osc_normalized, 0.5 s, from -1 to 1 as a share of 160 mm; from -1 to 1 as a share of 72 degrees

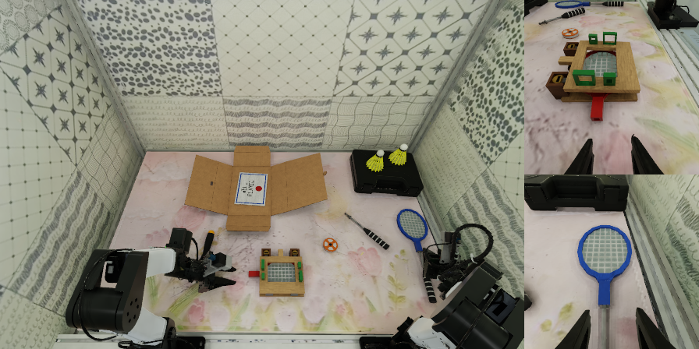R 258 -473 63, 85 -12 -52, -11 -99 4, 41. L 185 143 54, 0 -90 -44, -100 0 1, 34. Camera -109 49 882, 64 1 -77, 0 -100 0

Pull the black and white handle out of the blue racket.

[0.077, 0.046, -0.177, 0.036, 0.030, 0.012, 0.07, 0.000, 0.000, 0.000, 0.000, 0.000, 0.000, 0.25]
